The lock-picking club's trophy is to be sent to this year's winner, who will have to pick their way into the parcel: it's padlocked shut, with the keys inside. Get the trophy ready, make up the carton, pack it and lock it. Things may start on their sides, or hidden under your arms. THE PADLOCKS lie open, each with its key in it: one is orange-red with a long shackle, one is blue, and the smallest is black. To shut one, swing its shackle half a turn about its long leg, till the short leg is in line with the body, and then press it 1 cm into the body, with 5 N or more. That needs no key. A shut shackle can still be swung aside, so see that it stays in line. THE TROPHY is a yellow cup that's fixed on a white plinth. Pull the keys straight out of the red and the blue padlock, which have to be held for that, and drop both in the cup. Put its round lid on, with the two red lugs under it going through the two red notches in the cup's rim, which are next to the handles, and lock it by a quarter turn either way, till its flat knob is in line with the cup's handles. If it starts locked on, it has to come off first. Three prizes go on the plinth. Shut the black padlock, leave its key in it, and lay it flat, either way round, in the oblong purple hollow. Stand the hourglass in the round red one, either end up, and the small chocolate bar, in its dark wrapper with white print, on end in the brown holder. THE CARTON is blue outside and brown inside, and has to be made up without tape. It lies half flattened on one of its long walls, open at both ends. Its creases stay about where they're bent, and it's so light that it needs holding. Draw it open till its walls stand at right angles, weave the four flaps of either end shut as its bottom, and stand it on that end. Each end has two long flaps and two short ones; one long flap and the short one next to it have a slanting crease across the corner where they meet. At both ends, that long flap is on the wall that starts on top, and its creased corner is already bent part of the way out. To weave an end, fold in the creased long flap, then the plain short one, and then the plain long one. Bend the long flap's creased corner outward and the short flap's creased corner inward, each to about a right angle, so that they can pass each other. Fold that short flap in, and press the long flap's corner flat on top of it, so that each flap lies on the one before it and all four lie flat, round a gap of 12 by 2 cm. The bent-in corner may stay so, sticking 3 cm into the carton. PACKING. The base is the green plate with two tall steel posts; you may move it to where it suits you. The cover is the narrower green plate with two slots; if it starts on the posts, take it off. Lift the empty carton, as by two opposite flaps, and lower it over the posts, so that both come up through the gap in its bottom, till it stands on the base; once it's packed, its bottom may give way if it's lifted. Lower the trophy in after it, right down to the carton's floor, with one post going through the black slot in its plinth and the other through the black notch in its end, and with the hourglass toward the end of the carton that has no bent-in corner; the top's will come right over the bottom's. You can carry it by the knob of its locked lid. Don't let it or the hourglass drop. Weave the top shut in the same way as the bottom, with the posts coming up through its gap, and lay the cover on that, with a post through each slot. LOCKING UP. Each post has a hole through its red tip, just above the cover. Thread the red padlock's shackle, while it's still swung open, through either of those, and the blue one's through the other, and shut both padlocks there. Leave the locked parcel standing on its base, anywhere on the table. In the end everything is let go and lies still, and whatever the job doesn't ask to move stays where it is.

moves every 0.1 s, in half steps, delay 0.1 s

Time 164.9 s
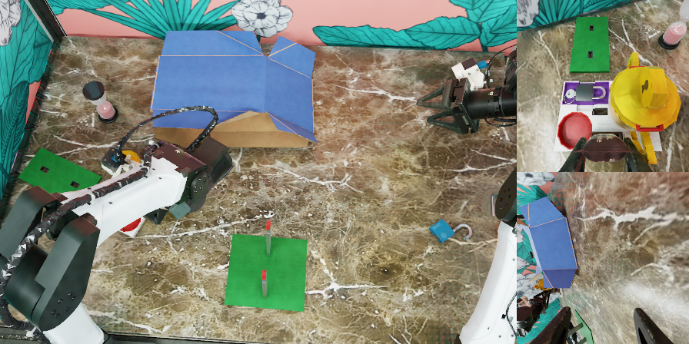C565 R579697375425561526558579479056 L433697331434567533546501589035

L501564484489496489490
L501542486489498493490
L499538484488500495490
L499516492492500497490
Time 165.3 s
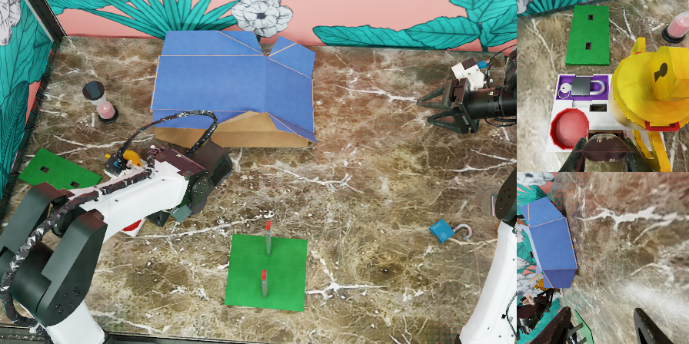C565 R579697375425561526558579479056 L434701331435569533544499590035

L500498498496502498490
hold
hold
hold
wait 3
